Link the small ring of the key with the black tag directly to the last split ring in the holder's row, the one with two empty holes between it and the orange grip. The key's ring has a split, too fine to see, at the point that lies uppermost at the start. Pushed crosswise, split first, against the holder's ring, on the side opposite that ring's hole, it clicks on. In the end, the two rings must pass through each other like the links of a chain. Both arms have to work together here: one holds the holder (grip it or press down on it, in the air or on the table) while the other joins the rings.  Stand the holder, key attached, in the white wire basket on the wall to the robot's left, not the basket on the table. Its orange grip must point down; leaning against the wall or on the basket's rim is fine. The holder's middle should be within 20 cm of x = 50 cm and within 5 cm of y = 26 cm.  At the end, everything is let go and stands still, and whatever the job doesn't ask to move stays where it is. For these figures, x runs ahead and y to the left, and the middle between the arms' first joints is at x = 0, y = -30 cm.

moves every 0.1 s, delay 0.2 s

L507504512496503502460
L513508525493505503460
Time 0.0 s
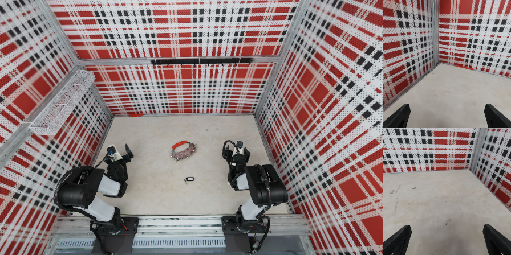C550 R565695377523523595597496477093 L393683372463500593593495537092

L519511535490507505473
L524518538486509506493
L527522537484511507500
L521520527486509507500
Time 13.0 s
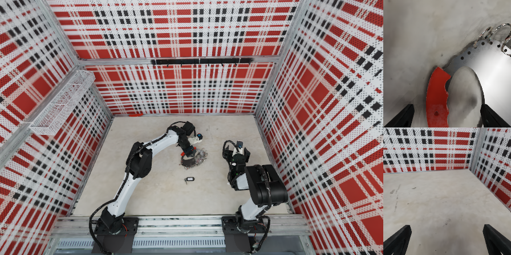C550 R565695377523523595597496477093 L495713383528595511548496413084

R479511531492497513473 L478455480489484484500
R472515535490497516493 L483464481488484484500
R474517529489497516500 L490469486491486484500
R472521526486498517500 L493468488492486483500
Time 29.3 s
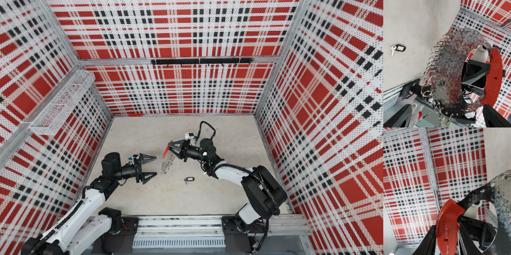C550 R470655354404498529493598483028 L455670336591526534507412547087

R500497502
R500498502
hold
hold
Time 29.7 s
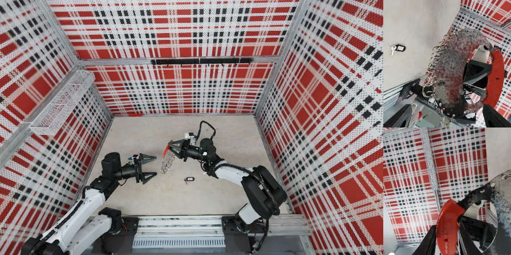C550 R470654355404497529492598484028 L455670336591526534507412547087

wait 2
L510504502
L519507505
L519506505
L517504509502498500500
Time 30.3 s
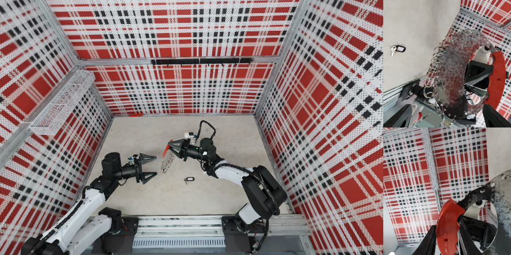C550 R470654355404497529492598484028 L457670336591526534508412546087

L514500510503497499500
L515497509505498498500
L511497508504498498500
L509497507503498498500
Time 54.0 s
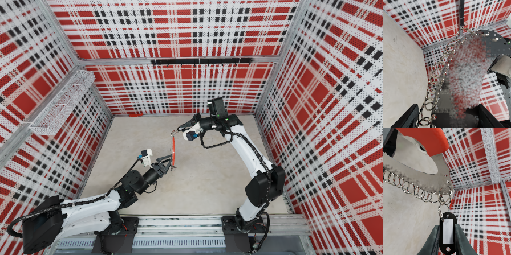C550 R486637367409540514471417547021 L476659341571493570518405473071

R493498491500496500490
R494498491500496500490
R496498494500497500490
R499498496500498501490
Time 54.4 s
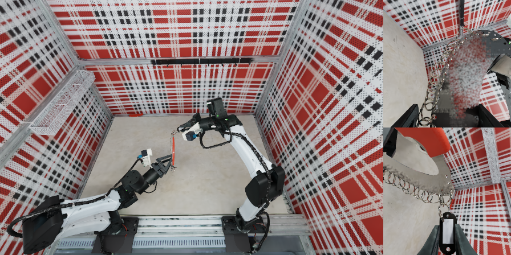C550 R486637367410540514471417547021 L476659341571493570518405473071

R501497497
R504497500
R506497502500500501490
R506497502
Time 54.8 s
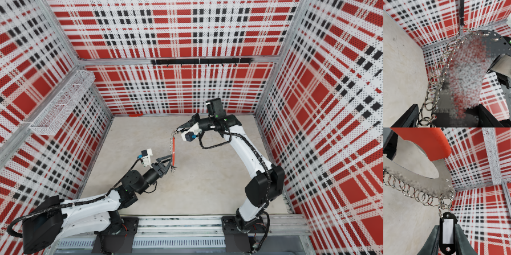C550 R485637366409540513470417547021 L476659341571493570517405473071

R505497501
R504497500
R504497500
R504497500
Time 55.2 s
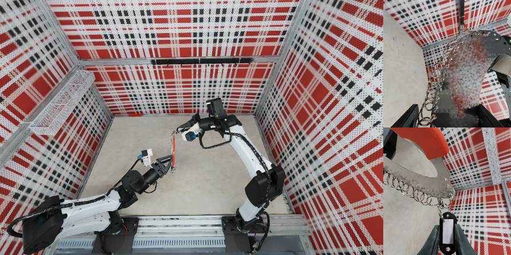C550 R485637366409540514470417547021 L476659341572494570517405473071

R503497500
R503497501
R502498501
R501498501
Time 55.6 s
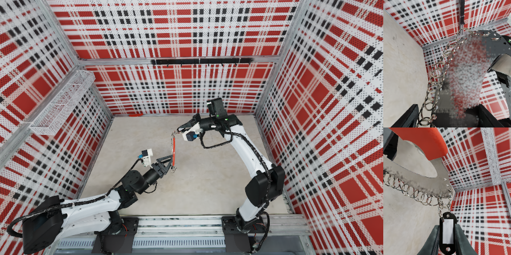C550 R486637366409540512471417548021 L476659341572494569518405473071

R501498501
R501498501
R501498501
hold
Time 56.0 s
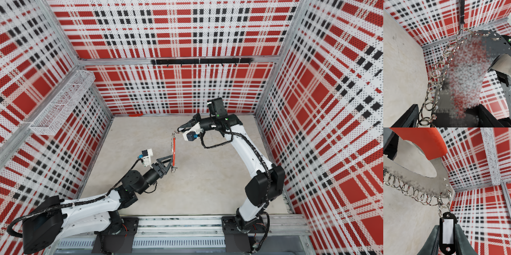C550 R486637366409539512471417547021 L476659341572494569518405473071

hold
hold
R500500501500501500530
R500500501500501500530
R500500500500501500521
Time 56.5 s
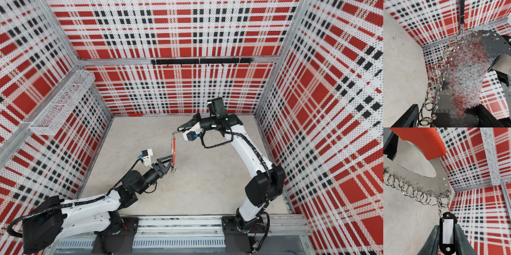C550 R486636366409539513471417547029 L476659341572494569518405473071

R498500499
R498500499 L501499498
R498500499 L501499498
R506496498
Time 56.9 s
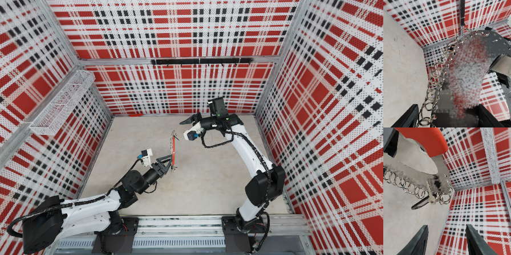C550 R487637367409540514471417548049 L476659341571494570518405474071

R514493496
R526488494
R535481490
R538475484502497501500 L496496508502499504490
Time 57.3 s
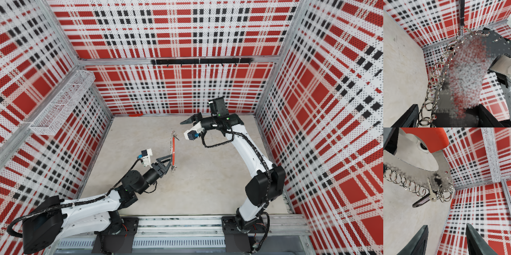C550 R490637368410541515471418549049 L476659341571494570518405473071

R537474478501495502500 L491492516504497509490
R530478476500494502500 L484487525506496515490
R523482476500493502500 L478487528506496520490
R514487477499493502500 L482496522504498521490
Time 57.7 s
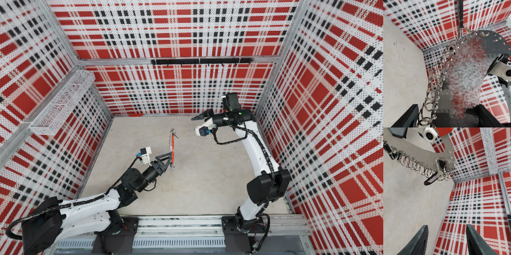C550 R504631369411541520472417548049 L473654346568492573521407470071

R505493481498493503500 L480503517501500523490
R500497485497494503500 L478507514499501525490
R498499488497495503500 L474505514499501525490
R498498490498496503500 L472500509500501524490
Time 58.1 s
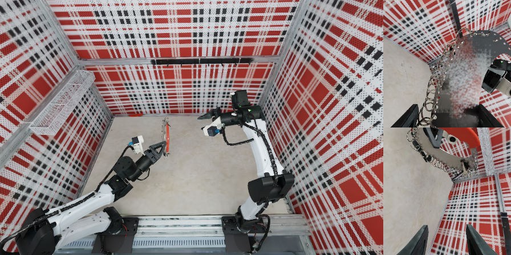C550 R508628366411541518471416546049 L464647355564497577538414466071

R498498492498496503500 L471500503499502523490
R498497492498496503500 L469500500498502523490
R498498493498497503500 L478505497497503518490
R499498496 L479504496497502518490
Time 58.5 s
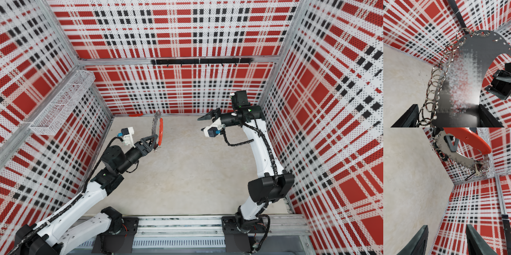C550 R507628364410541515470417547049 L452640359559505580555424464071

R499499498 L477503495497501519490
L469497496498499520490
L466489496501498521490
L468488495502498521490
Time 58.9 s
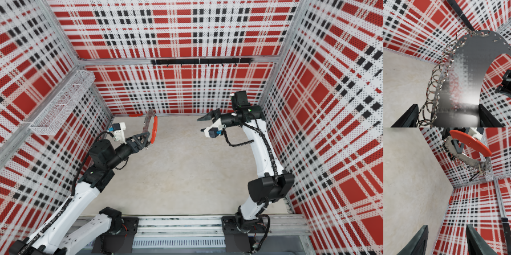C550 R507627363409539513471416547049 L442635360555512583567435465071

L476495496501499519490
L476496498501498520490
L474495501501496521490
L480498501500497517490
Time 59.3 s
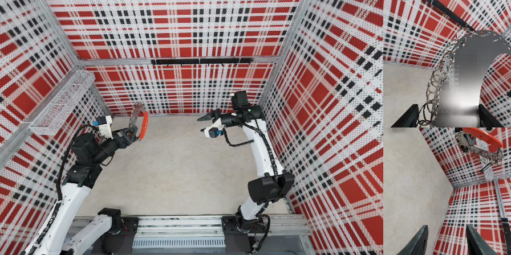C550 R507627363409539513471416547049 L431627361547514587580451465071

L478496504500496518490
L476496506500494520490
L480500506499495516490
L478497508500494517490
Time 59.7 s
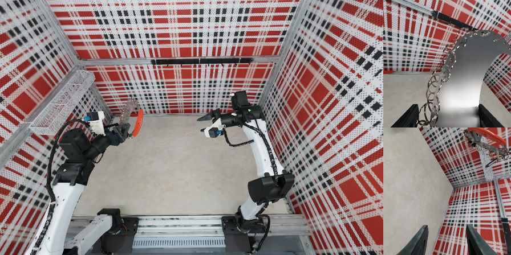C550 R507627363409539513471416547049 L423620362538515591589468468071

L474496510501492520490
L467490515502489523490
L465487515503488524490
L464488516502487524490
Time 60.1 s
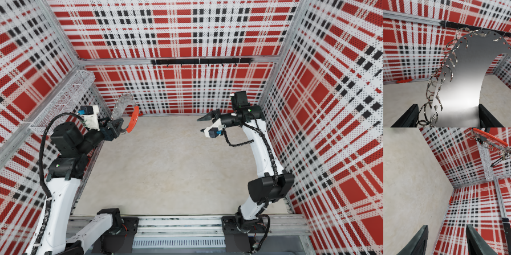C550 R507627363409539513471417547049 L417614365530515594595484472071

L464489517501486524490
L463490519500486525490
L462491520499485525490
L461491520499484525490
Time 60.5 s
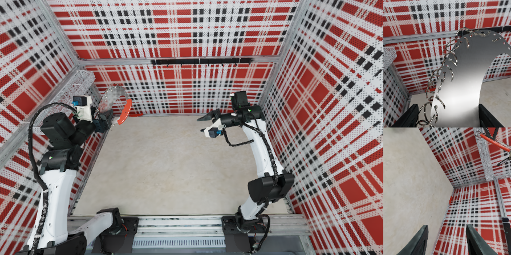C550 R507627363409539513472417547049 L406605371513512598598512486071

L461490520499484524490
L460490520499483524490
L459488520499483524490
L459486520499482524490
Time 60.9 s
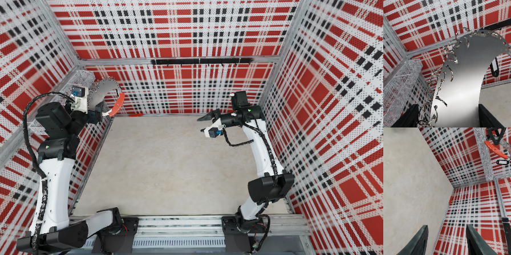C550 R507627363409539513472417547049 L395599377496510599593536500071

L459483519499482524490
L459482517499481524490
L458482516499481523490
L457483514498480523490
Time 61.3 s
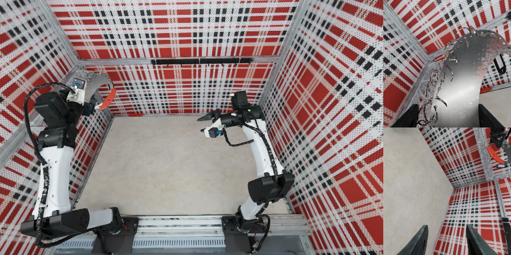C550 R507627363409539513472417547049 L384594384478507597581557514071

L457483513497480523490
L457484512496479522490
L457485510496479522490
L457486509495479521490
